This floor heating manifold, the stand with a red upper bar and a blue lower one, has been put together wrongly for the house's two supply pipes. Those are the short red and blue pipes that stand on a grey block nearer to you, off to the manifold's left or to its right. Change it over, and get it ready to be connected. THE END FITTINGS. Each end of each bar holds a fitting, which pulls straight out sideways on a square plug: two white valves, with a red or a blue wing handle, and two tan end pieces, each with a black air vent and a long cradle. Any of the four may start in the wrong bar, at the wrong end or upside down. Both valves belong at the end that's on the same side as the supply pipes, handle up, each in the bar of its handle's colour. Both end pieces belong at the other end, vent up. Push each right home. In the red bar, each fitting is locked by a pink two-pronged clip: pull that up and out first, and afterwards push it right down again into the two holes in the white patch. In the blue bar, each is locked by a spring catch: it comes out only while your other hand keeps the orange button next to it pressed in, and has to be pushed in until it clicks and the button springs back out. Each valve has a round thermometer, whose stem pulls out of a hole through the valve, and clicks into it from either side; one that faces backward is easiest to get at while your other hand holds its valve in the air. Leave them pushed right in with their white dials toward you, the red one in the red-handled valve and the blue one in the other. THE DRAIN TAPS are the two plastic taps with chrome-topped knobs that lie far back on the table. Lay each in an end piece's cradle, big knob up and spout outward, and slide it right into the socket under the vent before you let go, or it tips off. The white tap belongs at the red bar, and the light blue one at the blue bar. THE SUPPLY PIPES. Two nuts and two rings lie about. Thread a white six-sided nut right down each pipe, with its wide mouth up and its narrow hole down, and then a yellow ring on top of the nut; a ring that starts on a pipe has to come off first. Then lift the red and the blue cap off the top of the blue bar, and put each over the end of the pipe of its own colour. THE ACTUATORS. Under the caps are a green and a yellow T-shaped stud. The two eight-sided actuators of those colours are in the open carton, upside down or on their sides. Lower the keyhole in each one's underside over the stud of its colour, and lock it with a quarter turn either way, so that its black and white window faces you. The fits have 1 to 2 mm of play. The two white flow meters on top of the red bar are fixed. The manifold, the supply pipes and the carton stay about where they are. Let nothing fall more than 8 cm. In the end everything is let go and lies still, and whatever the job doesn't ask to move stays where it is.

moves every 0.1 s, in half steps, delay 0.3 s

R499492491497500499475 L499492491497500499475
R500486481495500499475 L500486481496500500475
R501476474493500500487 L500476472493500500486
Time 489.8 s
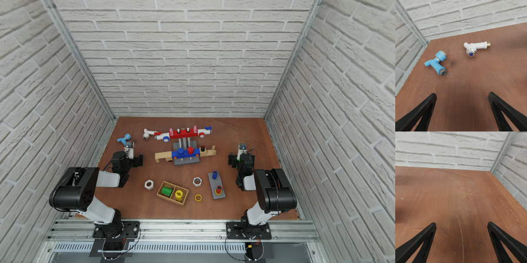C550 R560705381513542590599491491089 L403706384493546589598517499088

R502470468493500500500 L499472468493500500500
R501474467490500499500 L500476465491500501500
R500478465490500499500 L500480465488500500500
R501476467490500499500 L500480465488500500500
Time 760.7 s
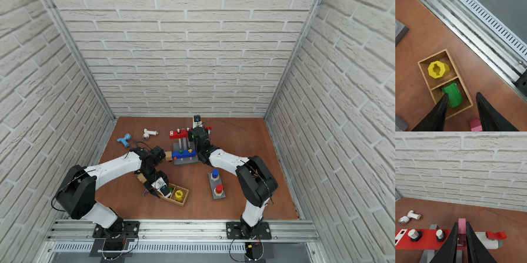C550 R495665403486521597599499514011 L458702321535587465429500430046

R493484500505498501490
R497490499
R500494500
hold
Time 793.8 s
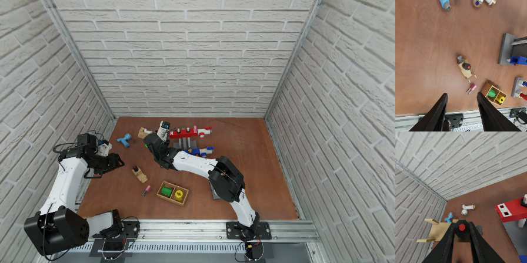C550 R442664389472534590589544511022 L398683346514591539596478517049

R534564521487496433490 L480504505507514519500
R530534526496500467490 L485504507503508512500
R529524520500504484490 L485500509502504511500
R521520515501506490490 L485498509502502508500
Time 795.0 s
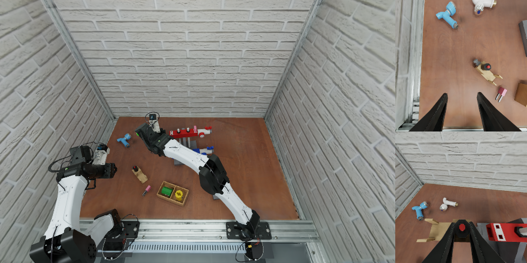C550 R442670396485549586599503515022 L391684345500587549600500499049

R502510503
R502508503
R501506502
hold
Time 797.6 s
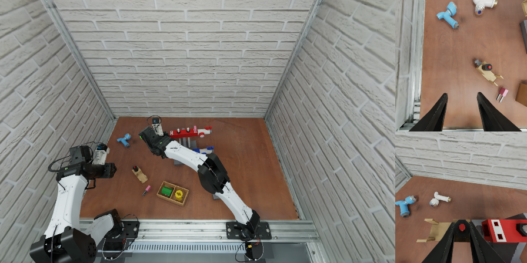C550 R447678397490552585599497513022 L391684345500587549600500499049

R498504501
R498506501
R498506501
R498506501
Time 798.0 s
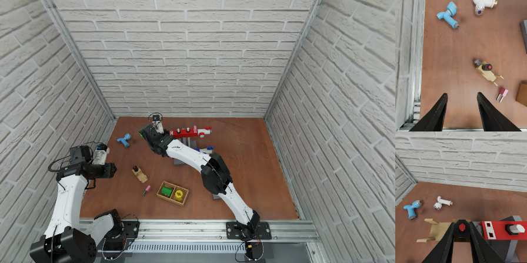C550 R447672397488550586599500513023 L391684345500587549600500499049

R498508501
R498512501
R499516498
R499518498
R499520498
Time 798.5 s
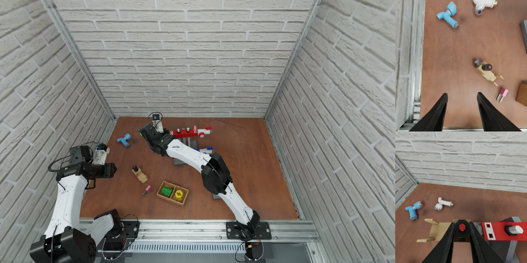C550 R447671397488549586599501513023 L391684345500587549600500499049

R498518501
R498518501
R498516501
R498512501
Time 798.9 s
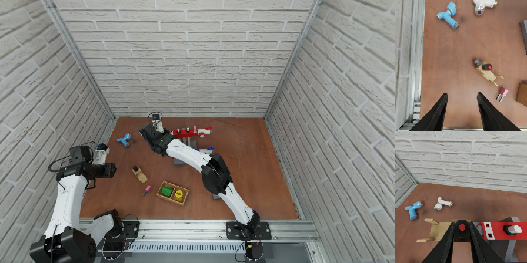C550 R447671397488549586599500513023 L391684345500587549600500499049

R500506500
hold
hold
hold
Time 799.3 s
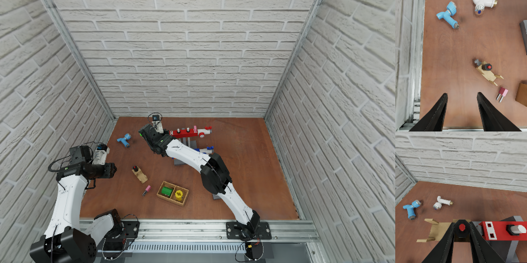C550 R447673397489550586599499513023 L391684345500587549600500499049

R503498501
R508498502501500502490
R513500502
R518500503
R515486502
R516472504505500504490
R516462504505502504490
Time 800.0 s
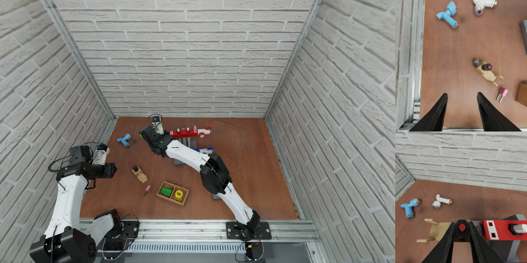C550 R447677396489552585599498514023 L391684345500587549600500499050

R516460504505502504490
R516458504505502504490
R516458504505502504490
R516458504505502504490
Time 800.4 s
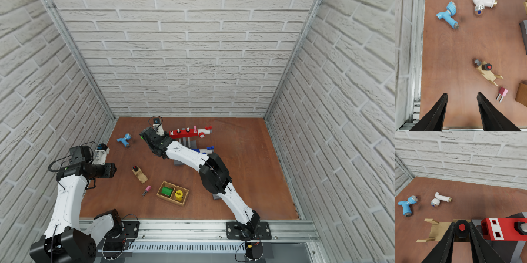C550 R447679396489552585599498514023 L391684345500587549600500499050

R515464505505502504490
R515476505
R513492506
R507504503
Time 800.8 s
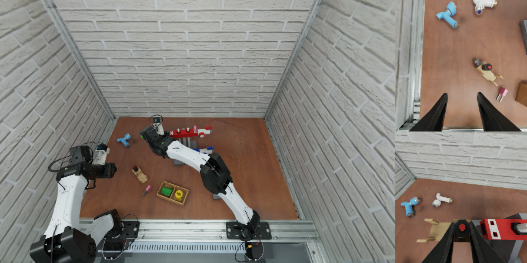C550 R447674396487551585599501515023 L391684345500587549600500499050

hold
R496502498
R495502499
R493502497
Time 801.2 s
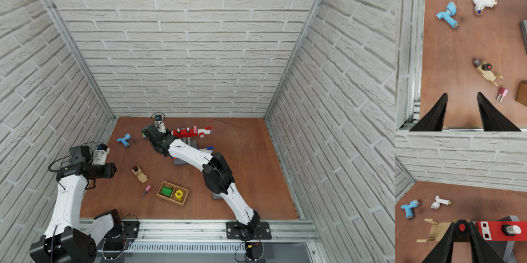C550 R450673397489550586599500513023 L391684345500587549600500499050

R493500497
R493502497
R492502498
R493500497
R492500498
R495500499
R496500500
R504500502
R511498503
R516498504502498503490
R518496503
R521498504
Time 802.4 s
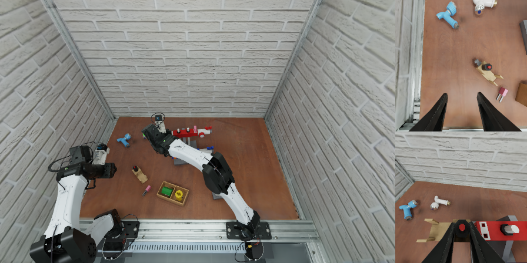C550 R450673397490550586599499512023 L391684345500587549600500499050

R521500504497498499490
R513500502
R507500500
R507500500
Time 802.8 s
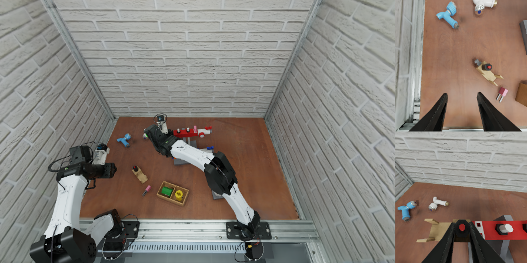C550 R453673398490548587599499512023 L391684345500587549600500499050

R507500500
R507500500
R505500501
R505500501
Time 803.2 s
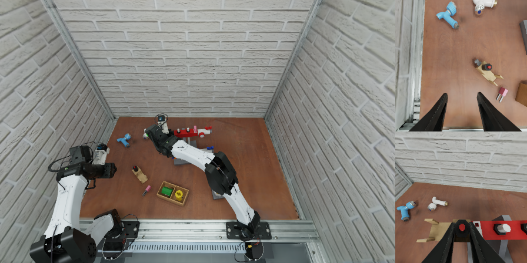C550 R453673398490548587599500512023 L391684345500587549600500499050

R504502500
R504502500
R504502500
R504502500
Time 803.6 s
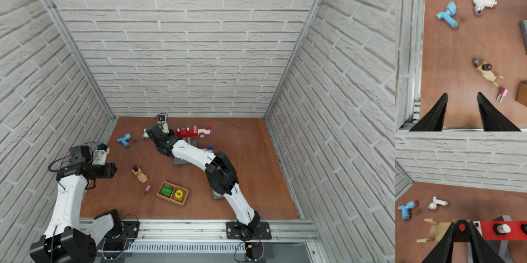C550 R453673398488549586599500513023 L391684345500587549600500499050

R504502500
R504502500
R504502500499500498518 L500500500500500500484
R504502500499500498518 L500500500500500500484
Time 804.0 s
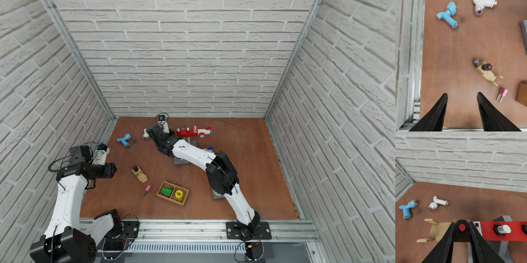C550 R453673398488549586599500514023 L391684345500587549600500499050

R504502500499502498516 L500500500500500500490
R498508497
R491518494
R490520495
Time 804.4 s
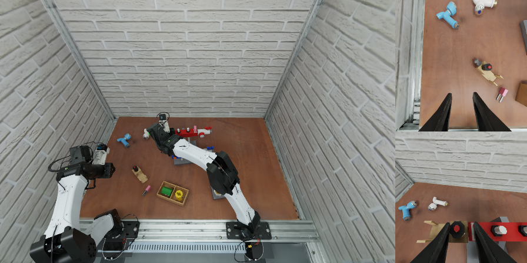C550 R455671399488549587599501513039 L391684345500587549600500499034

R492518495
R493518497
R499508479 L519510493489504502500
R505498462 L536518485481510504500
R509486441498502497500 L568534470461518509500
R516468425 L588546456448522515500
R540428434498502501500 L602552448441524519500
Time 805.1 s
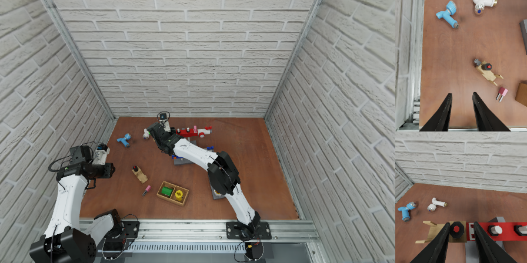C550 R455672397490549586599499512039 L393685345502588547600500496034

R559402448499502503500 L600552444439522523500
R576390468499500503500 L599552447442522524500
R583394478498498501500 L603550454447524525500
R569418494499498503500 L587558466455524522500
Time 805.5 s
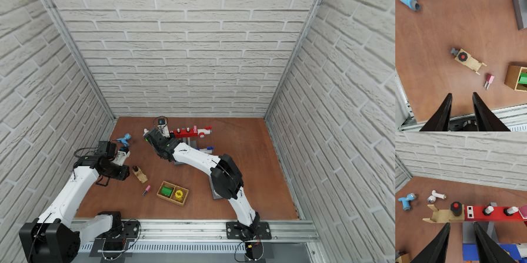C550 R458667386491552585599496514039 L413693340506598521596500473034

R550440502500498504500 L571564478459522520500
R520468502499494505500 L537560492469516519500
R501482497499492505500 L518550499476514514500
R493486497500492507500 L503526498489510509500
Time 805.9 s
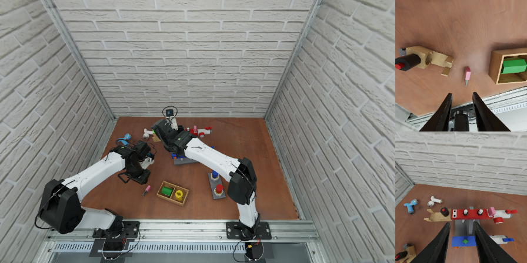C550 R471650385493550586599497510039 L431702336497600495589500454034

R493482497500492507500 L499510498496506505500
R495482499501494506500 L497502495498506504500
R495482499501494506500 L496500493498504504500
R495482499501494506500 L495500491496504505500
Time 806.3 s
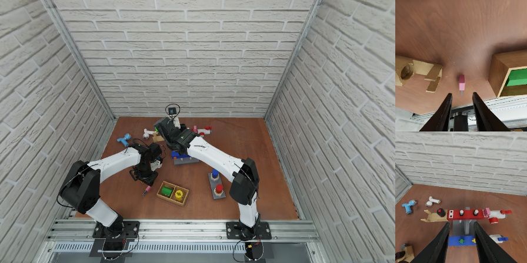C550 R471650385493550586599497511039 L434708336492599486587500451034

R497482499501496506500 L495502491496504505500
R498486501501498506500 L495502491496504505500
R498492504 L493502492496504505500
R495496503 L493502492
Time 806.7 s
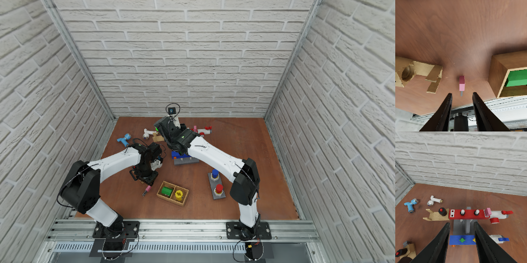C550 R471649384490551585599498513039 L434708337492599487587500451034

R497498502 L494500494
R497498502 L497500495
hold
hold
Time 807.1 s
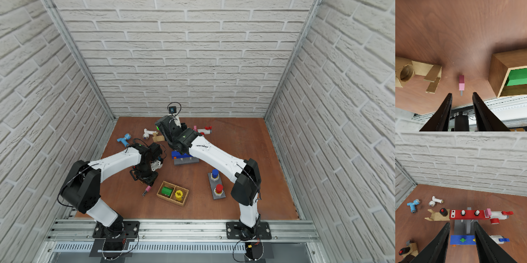C550 R471648384489551585599499514039 L434708336491599485586500450034

hold
hold
hold
hold
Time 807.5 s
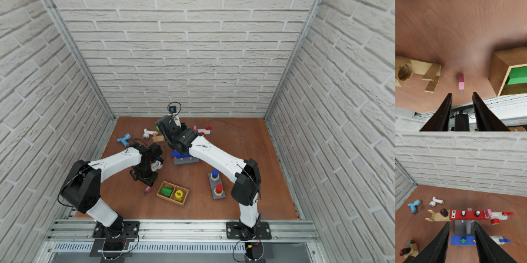C550 R471648385488550586599500514039 L434708335491598485586500449034

hold
R500504500 L499518503504498500500
L500534504507500500500
R500504500 L500548504509500499500
L501556506509500499500
R500504500 L502552508508498498500
L503546505507498496500
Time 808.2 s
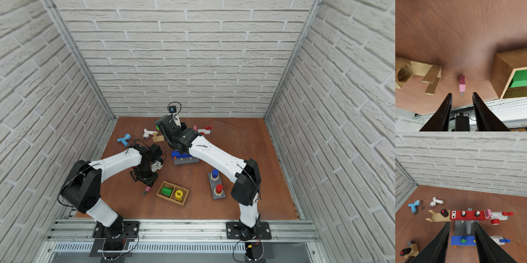C550 R471648385488550586599500514039 L433711335490598486586501448034

L499530498503498498500
L496516493500498500500
L497508495
L497508495
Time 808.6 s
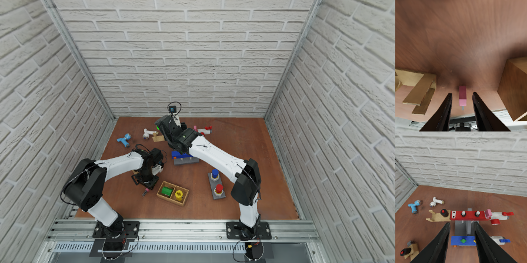C550 R471648385488550586599500514039 L433718335490599487586502448034

L497508495
L497508495
L497508495
L497508495
L498506497
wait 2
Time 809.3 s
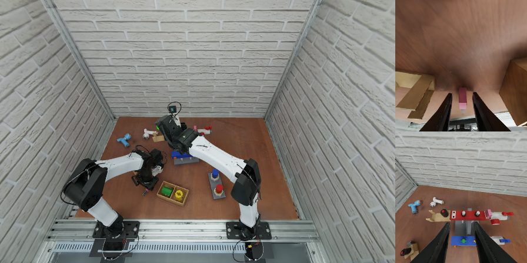C550 R471648385488550586599500514039 L433718334489599487586502448034

hold
hold
hold
hold
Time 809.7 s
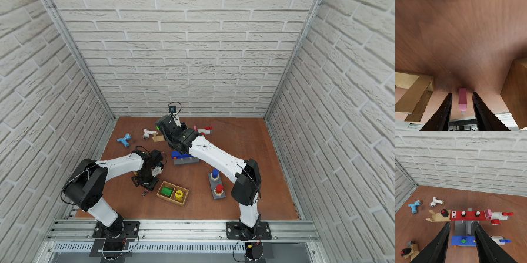C550 R471648385488550586599500514039 L433719334490599487586502449034

R520500502 L500500500500500500466
R540496501 L499500498500500500466
R582486500499496498500 L500500500500500500486
R615460496501492502500 L502500499500500500489
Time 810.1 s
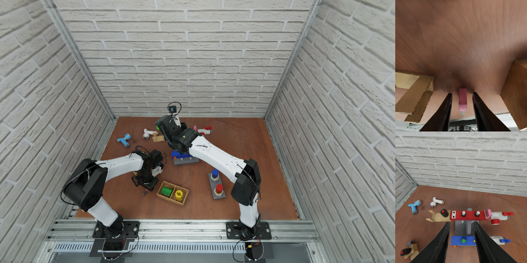C550 R471648385488550586599500514039 L433719334490599487586502449014

R622440494506488506500 L502500499500500500489
R610434492507486508500 L500500500500500500489
R579456492506490506500 L498478497498500501490
R557480494503494501500 L497458490497500502490
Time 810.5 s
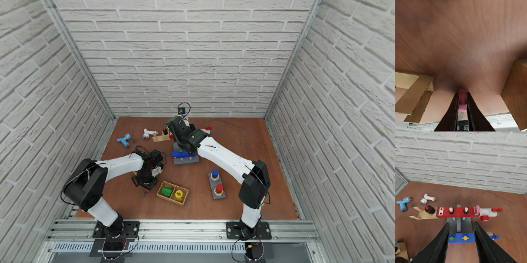C550 R488649386492553585599498511039 L432719334489599487586502449011

R526498493499494498500 L514430512513494499490
R508502493499492498500 L535406539533490496490
R500494493500492500500 L559386586563482488490
R500492493500492500500 L572378620581474484490
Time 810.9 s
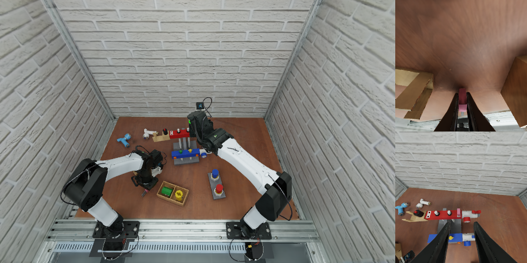C550 R500644385491550586600500510039 L432717333488598486586503450011

R500488493500494500500 L572374641591468480490
R500488493503494501500 L573368655596466477490
R501488495 L567358658598466476490
R502490496 L567346658599468475490
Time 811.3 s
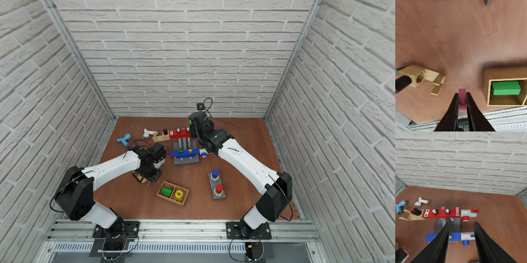C550 R500645385490551586599500511039 L443701346495598517590512458011

R500494500 L565336650600468472490
L564330644600468472490
R498504501 L558334631599466470490
R498504501 L555334621599464470490
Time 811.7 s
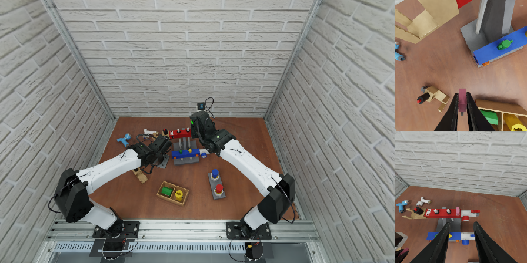C550 R501643384488549586599500513039 L453684366499583556596517476011

R498504501 L541352602590468471490
L528362586582470469490
L515382571570476472490
L507404561559480478490
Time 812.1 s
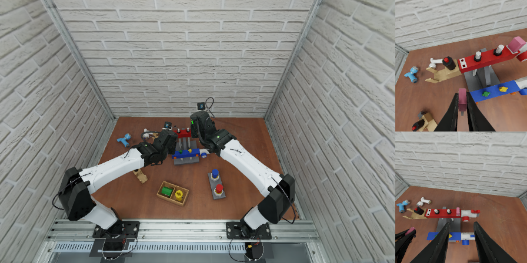C550 R500643384488549586599500514039 L462667382498554584599513494011

L496432559552482485490
L489446558547482488490
L481464554540482490490
L478470548534484491490
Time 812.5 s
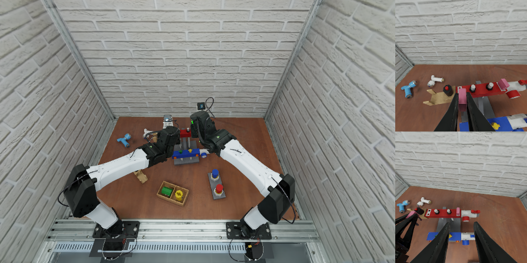C550 R500643384488549586599500514039 L465656390494530595600503505011

L483486534525488492490
L490500522517492494490
L491516512509496499490
L491526508504496502490
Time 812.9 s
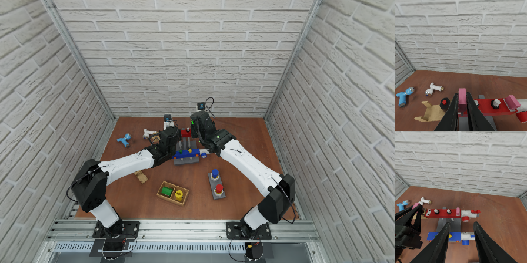C550 R500643384488549586599500514039 L464658397489519598599500511011

L491514508
L494498509506498499490
L494484509508498498490
L494480509510498497490
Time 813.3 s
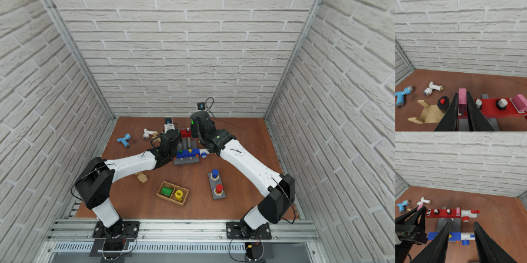C550 R500643384488549586599500514039 L463664397488520597599502512011

L494478509508498498490
L494480509508498498490
L494482509508498498490
L496484505505498497490
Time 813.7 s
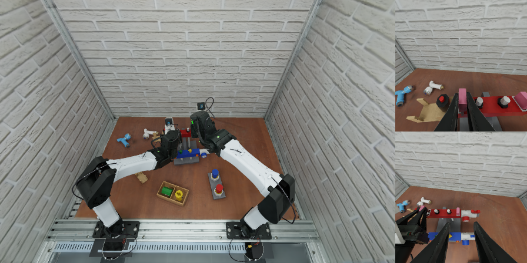C550 R500643384488549586599500514039 L463664397488520597599502512011

L499490503
L500496500
hold
hold
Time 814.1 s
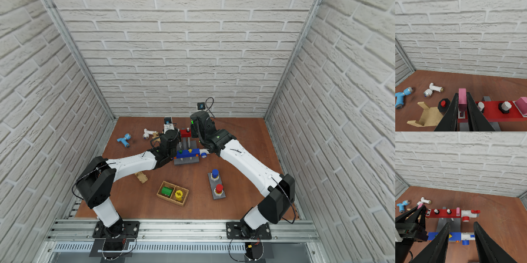C550 R500643384488549586599500514039 L463663398488517598599501512011

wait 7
L498502501503498501490
L495508503505494501490
L495510503505494501490
L497512502
L499516498499500503490
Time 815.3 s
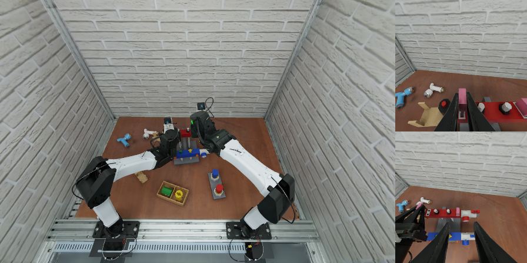C550 R500643385489549586599500513039 L462662398486516598599500514011

L501518497
L501526497
L498530497
L498540497
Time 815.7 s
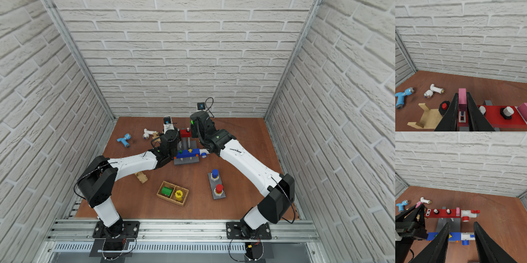C550 R500643385489549586599500513039 L462662399485514598599499516011

L498546497496502505490
L501542497496502505490
L501532497496502505490
L501522497
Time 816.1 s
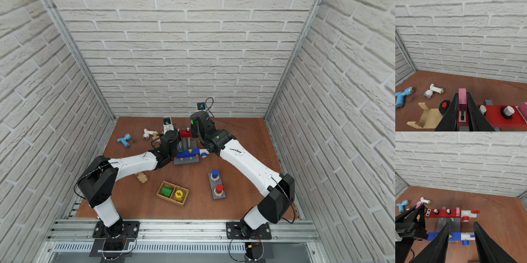C550 R500643385489549586599500513039 L462663399485514598599499516011

L501520497
L499520498
L499520498
L501520497
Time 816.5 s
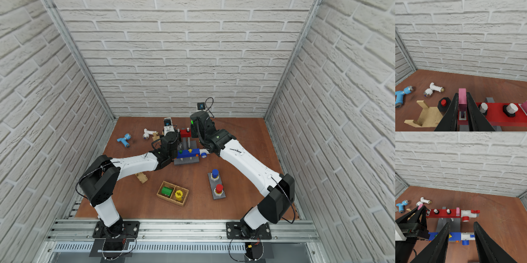C550 R500643385489549586599500513039 L462665399485515598599500516011

L501516497
L499514498
L499510498
L499508498
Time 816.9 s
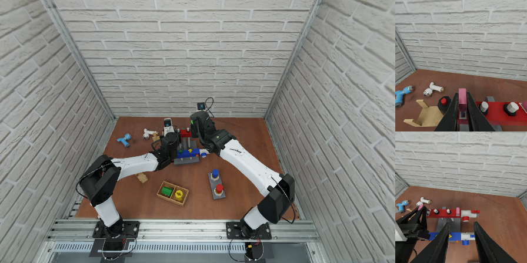C550 R500643385489549586599500513039 L462666398485514598599499515011

L497508499
L497508499
L499506498
L497506499
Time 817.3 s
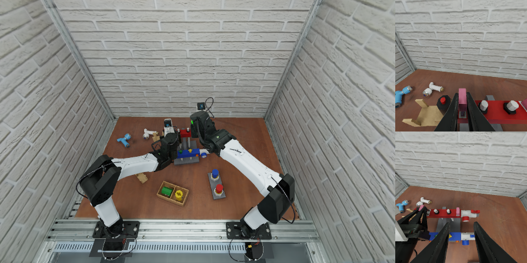C550 R500643385489549586599500513039 L462667398486515598599500514011

L497504499
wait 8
L500508500498498501509
L500516500
L501522502500498500500
L501526502
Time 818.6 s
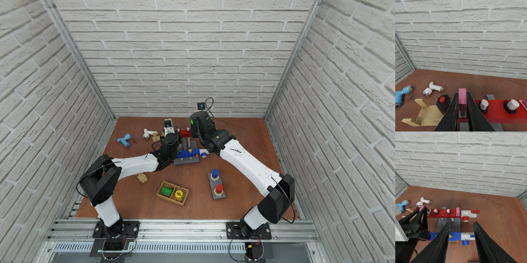C550 R500643385489549586599500513039 L462667398486515598599500514011

L501526502
L500520500503498498500
L500510500
hold
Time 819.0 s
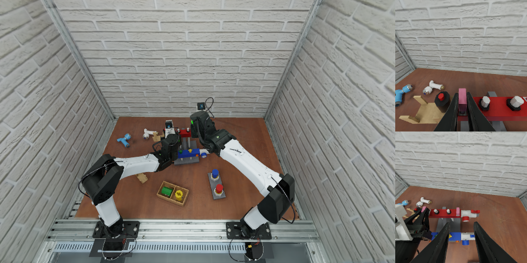C550 R500643385489549586599500513039 L462671399486517598599503514012

hold
hold
hold
hold
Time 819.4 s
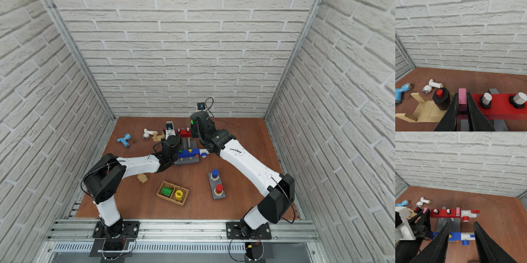C550 R500643385489549586599500513039 L462673399486517598599503514012

hold
hold
hold
hold
